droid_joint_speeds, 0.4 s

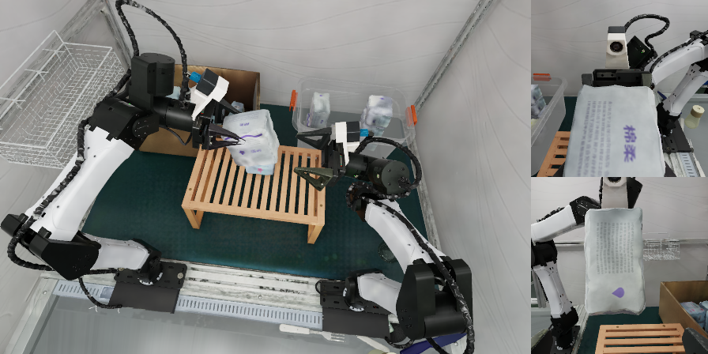R joints 13 67 39 69 -72 41, 213 -83 389, 1 98 20, 100 0 -3, 91. L joints -23 73 90 -42 65 23, 212 44 448, 0 -98 -18, -100 -1 2, 52. Camera -167 -34 879, 53 3 -85, 11 -99 3

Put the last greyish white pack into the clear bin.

[0.42, -0.01, 0.23, -0.79, 0.34, -0.57, 0.00, 0.00, 0.00, 0.00, 0.00, 0.00, 0.00, 0.55]
